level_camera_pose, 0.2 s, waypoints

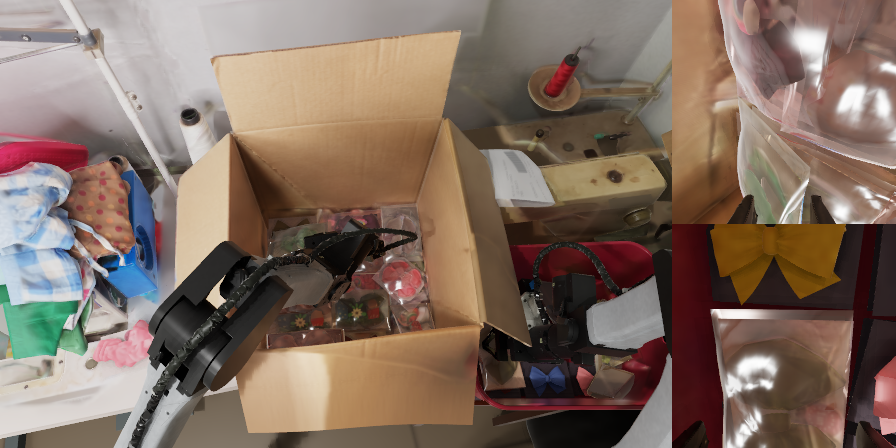R 320 898 200, -30 94 16, 95 30 2, 84. L -38 856 385, -16 75 64, 16 66 -74, 32. Camera 965, -1 89 46, 100 1 0
R580725300470594516595530502084 L491714346484575564516566426032

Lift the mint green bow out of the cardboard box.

R580725300471594516596529502084 L489718349483575564516566427032
